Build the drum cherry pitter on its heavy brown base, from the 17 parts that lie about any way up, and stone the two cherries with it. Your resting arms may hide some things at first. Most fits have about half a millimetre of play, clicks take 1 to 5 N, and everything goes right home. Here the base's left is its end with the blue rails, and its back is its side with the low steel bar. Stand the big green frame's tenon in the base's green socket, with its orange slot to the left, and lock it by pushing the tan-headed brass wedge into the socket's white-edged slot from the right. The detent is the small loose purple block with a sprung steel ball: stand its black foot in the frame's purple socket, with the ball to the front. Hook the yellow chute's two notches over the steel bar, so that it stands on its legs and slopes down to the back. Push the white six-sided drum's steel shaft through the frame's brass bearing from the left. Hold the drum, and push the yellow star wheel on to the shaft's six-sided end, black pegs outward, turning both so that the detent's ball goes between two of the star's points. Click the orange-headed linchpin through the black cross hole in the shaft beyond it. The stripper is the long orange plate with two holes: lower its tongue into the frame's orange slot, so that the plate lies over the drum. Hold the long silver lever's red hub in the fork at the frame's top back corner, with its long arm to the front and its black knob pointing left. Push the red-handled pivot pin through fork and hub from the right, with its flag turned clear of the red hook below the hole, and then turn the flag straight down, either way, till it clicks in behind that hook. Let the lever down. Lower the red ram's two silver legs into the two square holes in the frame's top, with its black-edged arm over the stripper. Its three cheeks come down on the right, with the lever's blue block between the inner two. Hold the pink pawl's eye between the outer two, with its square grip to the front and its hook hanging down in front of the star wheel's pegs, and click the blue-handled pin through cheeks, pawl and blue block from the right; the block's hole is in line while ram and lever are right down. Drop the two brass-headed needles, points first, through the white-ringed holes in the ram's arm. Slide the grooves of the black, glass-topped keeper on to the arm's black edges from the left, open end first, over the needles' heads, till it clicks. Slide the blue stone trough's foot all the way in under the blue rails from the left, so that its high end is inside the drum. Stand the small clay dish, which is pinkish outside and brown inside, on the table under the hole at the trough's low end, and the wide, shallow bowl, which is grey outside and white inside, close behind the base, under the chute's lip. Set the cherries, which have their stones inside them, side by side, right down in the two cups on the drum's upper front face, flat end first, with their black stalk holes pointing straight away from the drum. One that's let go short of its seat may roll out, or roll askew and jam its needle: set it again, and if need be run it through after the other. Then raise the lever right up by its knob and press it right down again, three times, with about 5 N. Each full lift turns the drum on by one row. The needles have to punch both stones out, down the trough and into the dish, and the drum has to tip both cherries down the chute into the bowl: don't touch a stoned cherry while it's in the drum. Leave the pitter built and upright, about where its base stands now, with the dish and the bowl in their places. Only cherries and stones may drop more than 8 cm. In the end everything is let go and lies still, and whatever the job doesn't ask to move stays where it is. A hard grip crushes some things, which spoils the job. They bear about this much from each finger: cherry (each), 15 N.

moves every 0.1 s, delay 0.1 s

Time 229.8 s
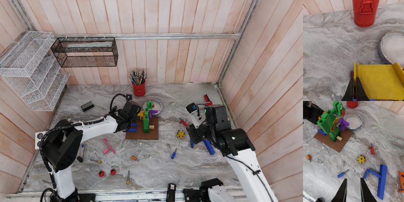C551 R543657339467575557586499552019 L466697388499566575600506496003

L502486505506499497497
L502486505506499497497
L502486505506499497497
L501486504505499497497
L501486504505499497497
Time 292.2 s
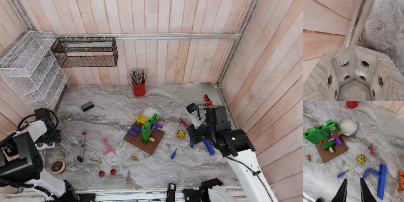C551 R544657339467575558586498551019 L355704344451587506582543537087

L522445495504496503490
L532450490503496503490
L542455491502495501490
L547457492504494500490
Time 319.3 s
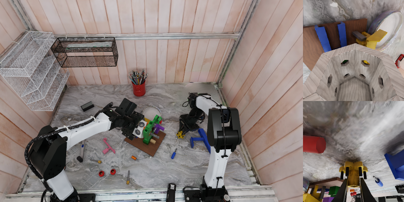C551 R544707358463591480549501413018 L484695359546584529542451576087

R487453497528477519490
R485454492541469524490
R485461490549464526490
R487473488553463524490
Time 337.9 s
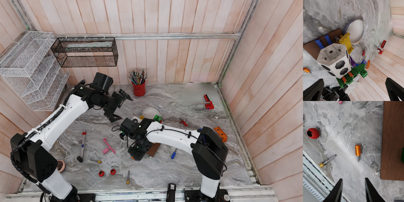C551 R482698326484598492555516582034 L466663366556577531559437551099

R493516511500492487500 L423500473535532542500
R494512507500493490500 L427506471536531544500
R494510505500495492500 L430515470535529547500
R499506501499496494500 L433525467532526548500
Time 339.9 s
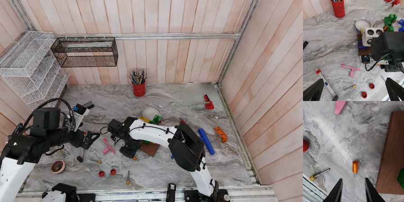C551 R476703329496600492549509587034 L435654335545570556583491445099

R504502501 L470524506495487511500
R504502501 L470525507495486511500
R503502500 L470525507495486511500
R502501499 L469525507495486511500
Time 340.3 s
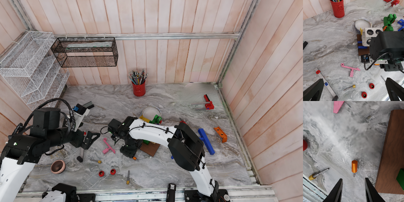C551 R476703330497600492549509587034 L435654335545570556583490445099

L469525507495486511500
L470525507495486511500
L470525507495486511500
L470525507495486511500
L470525507495486511500
L470525507495486511500
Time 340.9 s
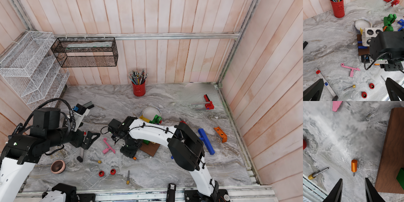C551 R477703330497600491549509587034 L434655335545570555583490445099

L471521506496487511500
L476514505498489510500
L481509504499492509500
L484508503499493508500
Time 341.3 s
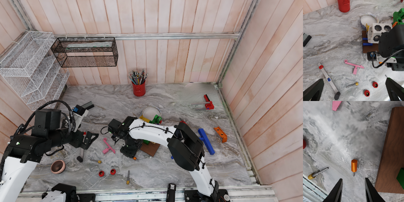C551 R477703330498600491549509587034 L431658336539573556586492450099

L485508503499493507500
L485508502499494507500
L486508502499494507500
L486507502499494507500
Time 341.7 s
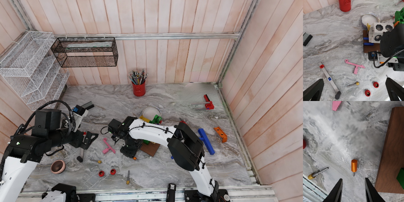C551 R477703330498600491549509587034 L431658336539573556587492451099

L486507503499494507500
R499509501501501501500 L486507503499494507500
R498516502 L486507502499494506500
R497521501501501502500 L486507502499494506500
R499522500 L486507502499494506500
R499520499 L487507502499494506500
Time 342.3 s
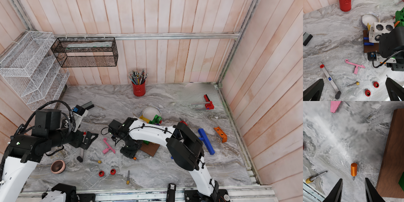C551 R476707330497600492549509587034 L431659336538573556587492451099

R499517500 L487506502499494506500
R499515500 L487506502499494506500
R500513499 L487506502499494506500
R501513498500501499500 L487506502499494507500
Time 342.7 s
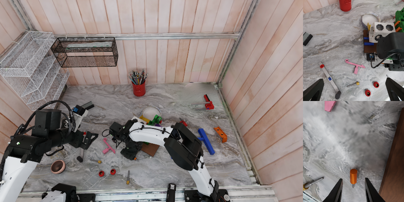C551 R476710330496600492549509587034 L431659336538573556587492451099

R503513497 L487506502499494507500
R504513496499501498500 L488506502499495506500
R504511496 L489505502499495505500
R503508497 L490505501499496505500
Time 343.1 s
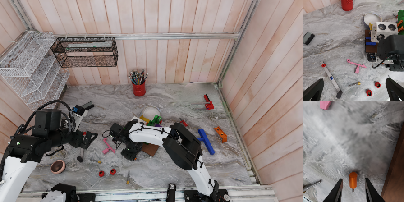C551 R476713330497600492549509587034 L430659337536574557588494452099

R502506497 L490505501499496505500
R502506497 L490505501499496505500
R502505497 L490505501499496505500
R502504498 L490505501499496505500
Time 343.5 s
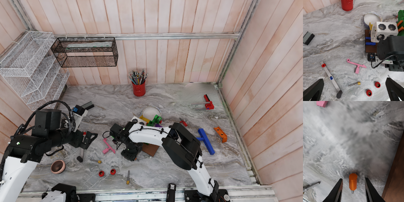C551 R476713330497600492549509587034 L430659337536574557588494452099

R502504498 L490505501499496505500
R501503498 L491505501499496504500
R501503498 L493504500499497503500
R501503498 L496503500
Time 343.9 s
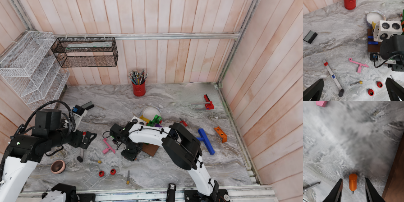C551 R476713330497600492549509587034 L428659337533575558589496454099

R501503498 L497502500
R501503498 L498502500
R502503498 L498502500
R502503498 L499501500
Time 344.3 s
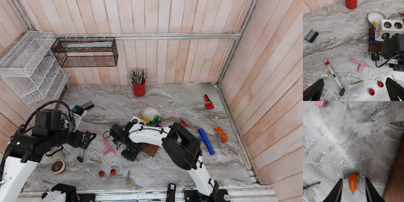C551 R477714329497600492549509587034 L428659337532575558589497455099

R501502499 L499501500
L499501500
L499501499
hold
R500500500500501500466
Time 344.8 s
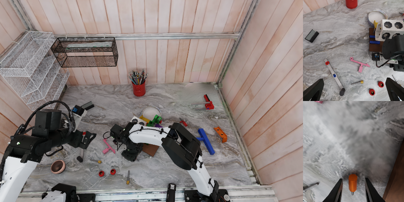C551 R477714329497600491550509586034 L427660337531575558589497455099

R500500500500501500466
R500500500500501500486
R500500499500500500488
R500500499500500500488
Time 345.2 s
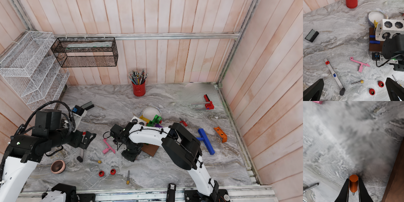C551 R477714329497600491550509586013 L427660337531576558589497455099

R501500500500500500488
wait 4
R503485498499500499490
R506470497
R512453494499500498490
R515438494
R523424493501500501490
R532417492500501501490
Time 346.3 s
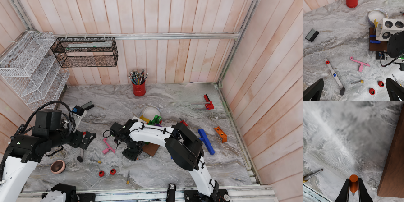C551 R481704327501599490550509586013 L427660337531576557589497455099

R534420495502508506490
R534425500503514511490
R531430507506528522490
R529435512507539532490
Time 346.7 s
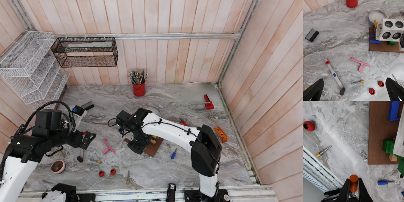C551 R490681329489599495560510580013 L427660337531576557589497455099

R528444518509544538490
R522447525511545543490
R514455535513544547490
R511460542515542550490
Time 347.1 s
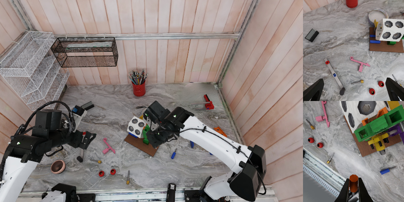C551 R506669332459590516583530547013 L427660337531576557589497455099

R510468548517540552490
R509470552521538554490
R505480549522532549490
R502486545523526544490
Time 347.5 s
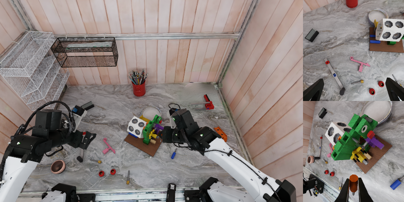C551 R516676341442566547579560514013 L427660337531576557589497455099

R496491539520514530490
R494493535517505518490
R491487533515501512490
R490489529514499509490
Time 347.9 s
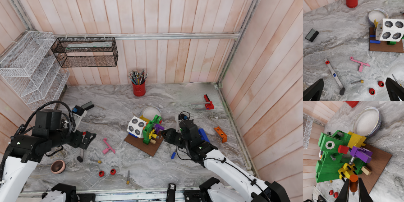C551 R517686348439553559570571507013 L427660337531576557589497455099

R492492521511499506490
R494494517509499504490
R494487513509499504490
R495483510509499504490
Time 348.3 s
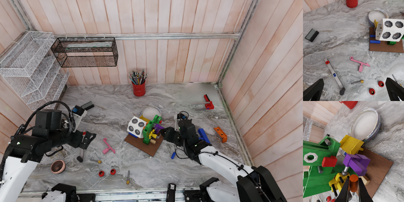C551 R516691352439553559569572507013 L427660337531576557589497455099

R496480509509499504490
R497480508509499503490
R497481508508499503490
R497482508508499503490
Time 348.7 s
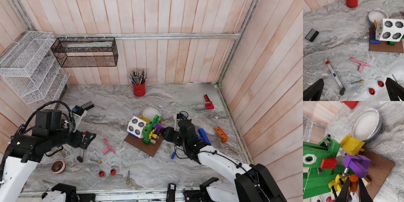C551 R516691352438552559568573508013 L427660337531576557589497455099

R497482508508500503490
R497482508508500503490
R498482508508500503490
R498482508508500503490
R498482507508499503490
R498483507508500502490
R498483507508500502490
R498483507508500502490
R497483507508499502490
R497483507508499502490
R497483507508499502490
R497483507508499502490
R497483507508499502490
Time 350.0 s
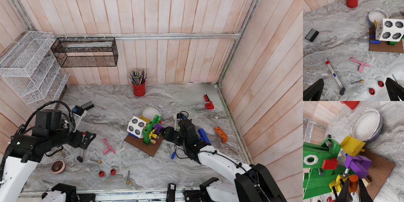C551 R516690352438551559568573509013 L427660337531576557589497455099

R498484506507500502490
R498486505506500502490
R499489504504500501490
R499491503503500501490
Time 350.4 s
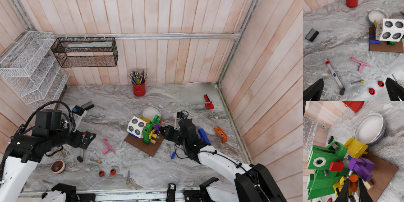C551 R515688353437548561567573512013 L427660337531576557589497455099

R499492502
R500492502
R499494499
R498496497503501501490
R497498495503502501490
R499498496502502501490
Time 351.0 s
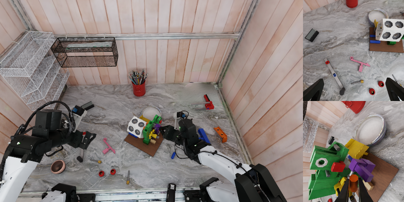C551 R515689353437547562567573513013 L427660337531576557589497455099

R498497497
R499495500
R499495499
R499496499
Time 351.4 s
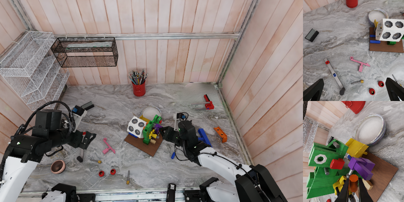C551 R515689353437547563567573513013 L427660337531576557589497455099

R499496499
R499496498
R499497498
R499496498
R499497498
R499497498
R499497498
R499497498
R499497498
R499497499
hold
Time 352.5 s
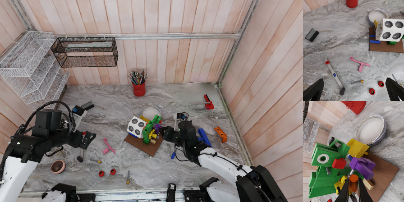C551 R515688352437546563567573513013 L427660337531576557589497455099

hold
hold
R499500499
R498500498
R499500498
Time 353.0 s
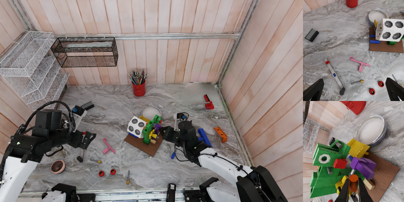C551 R514688352437546563566574513013 L427660337531576557589497455099

hold
hold
hold
hold
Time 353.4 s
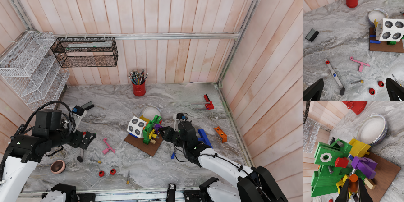C551 R514688352437545563566574513013 L427660337531576557589497455099

R500501499
R499502499
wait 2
R499502498499499500490
R498504496499498499490
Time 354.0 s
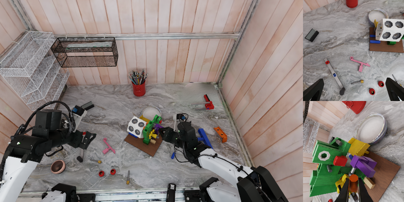C551 R514688351437546563566574512013 L427660337531576557589497455099

R497506494498498499490
R497507494498498499490
R498508493497497499490
R499509493496497499490
R499511492495497499490
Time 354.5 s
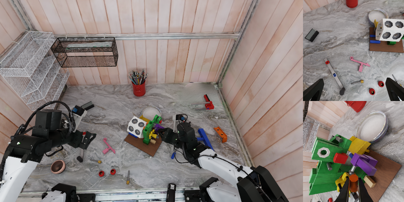C551 R514689351437546562566574513013 L427660337531576557589497455099

R499513491494497498490
R498515489493496498490
R498516488493496498490
R498516488493496498490
R498515488493496498490
R499514490493496498490
R500514491494497497490
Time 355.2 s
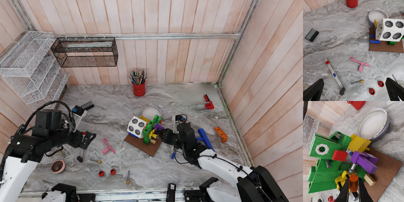C551 R513689350436547561566574513013 L427660337531576557589497455099

R500513492494497497490
R500513492494497497490
R500513492494498497490
R500513492494498497490
R501513492494498497490
R501513493494498498490
R501512493494498498490
R501512493495498498490
R501512493495498497490
R501512493495498497490
R501512493495498498490
R501512493495498498490
R501512493495498497490
R501512493495498498490
R501512493495498498490
R501512493495498497490
R501512493495498497490
R501512493495498498490
R501512493495498498490
R501512493495498497490
R501512493495498497490
R500509493498500499490
R498506493501502500490
R499506494
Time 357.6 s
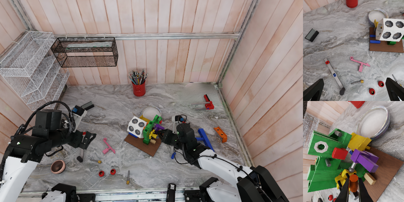C551 R513690349436546561566574514013 L427660337531576557589497455099

R500507494499501499490
R499510492496498499490
R498513490494497498490
R498514489494496498490
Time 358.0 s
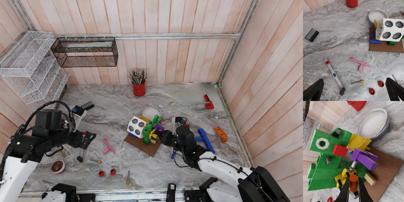C551 R513690348437545563566574514013 L427660337531576557589497455099

R497516487493496498490
R497519485492495498490
R497520485491495497490
R496522483490494497490
R496524481489493496490
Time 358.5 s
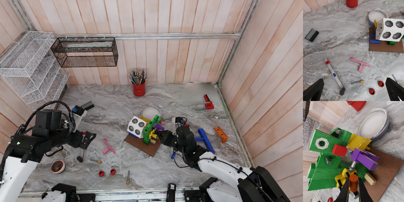C551 R512690348437544563565574513013 L427660337531576557589497455099

R496525479489493496490
R496527477488492496490
R495529476487491496490
R495530475486491495490
R495532472485490495490
R495534470484489495490
R500500500500500500490
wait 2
R499502498
R499502498
R500505496497499499514
R501508494496498498513
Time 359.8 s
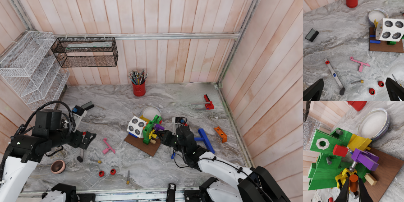C551 R512690348437544563565574514013 L427660337531576557589497455099

R509509485494498496511
R517509477493498494500
R531503472495498489500
R540501471497497483500
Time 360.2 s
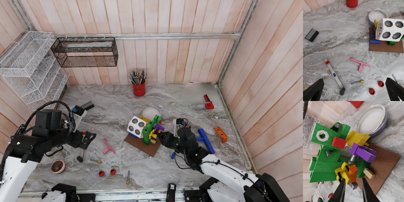C551 R515688343436546562566574513025 L427660337531576557589497455099

R558506480496498471500
R569511488494498462500
R575509497492497457529
R575509499489495456529
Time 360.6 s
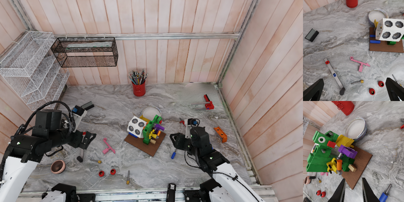C551 R535684343454560566584553510038 L427660337531576557589497455099

R575511500484491457515
R575511501480490458500
R575511503477487463500
R573511504474486466500
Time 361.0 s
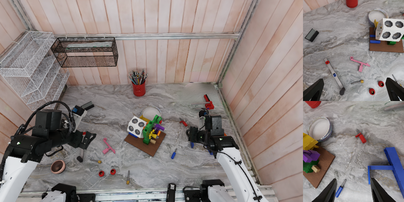C551 R559685348482583553598519504053 L427660337531576557589497455099

R570511504473484473500
R566512504471484478500
R560515502471484484500
R555515501472484489500
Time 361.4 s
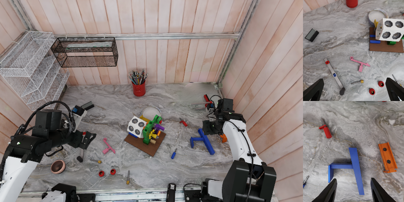C551 R580688355499595530599497512053 L427660337531576557589497455099

R549516498474485494500
R545516496475486497500
R539516496478488500500
R534516497480489502500
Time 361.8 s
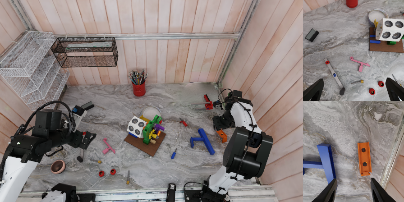C551 R596693361503599511597494522053 L427660337531576557589497455099

R524520496485492502500
R515524494489495502500
R505522489491497503500
R501520489493498503500
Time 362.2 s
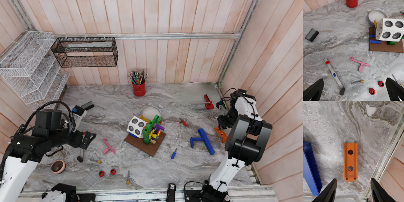C551 R602698363503600503596496528053 L427660337531576557589497455099

R500516487494499503500
R499513487494500503500
R500509489494500503500
R500507490494500502500
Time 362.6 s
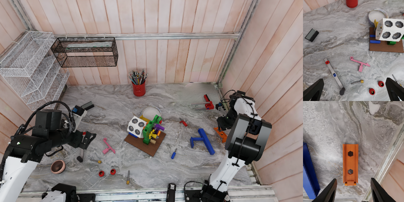C551 R602700363503600503596496528053 L427660337531576557589497455099

R500507489494500503500
R500507489494500503500
R500507489494500503500
R500507489494500503500
R500507489494500503500
R499506490494499502500
R499505490495499502500
